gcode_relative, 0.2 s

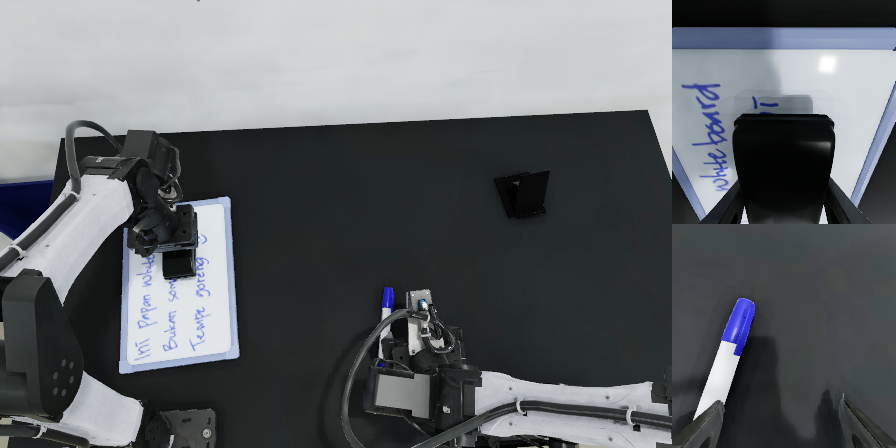R 134 -121 27, 59 -1 -81, 8 -99 7, 80. L 305 280 47, -3 0 -100, 8 -100 0, 54. Camera 55 17 807, 34 -2 -94, -5 -100 0

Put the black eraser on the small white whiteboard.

T1 G91 G1 X-3.5 Y3.5 Z-1.4 A0.3 B-0.4 C-0.6 S80.3
T2 G91 G1 X1.2 Y0.7 Z-5.9 A0.0 B0.1 C0.0 S49.6
